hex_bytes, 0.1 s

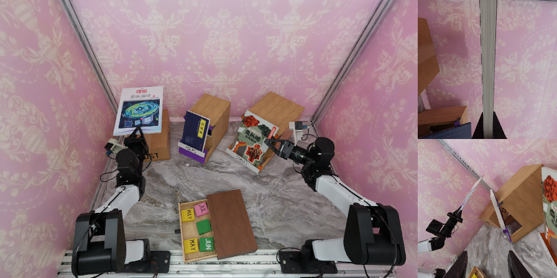R 232 612 489, -84 2 53, 39 71 59, 43. L -280 601 541, -9 -12 99, 0 -99 -12, 8. Camera 885, 0 77 63, 100 0 0

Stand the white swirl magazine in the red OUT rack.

8237268758147B18CB85974F8A97CD7E07877E8FFF
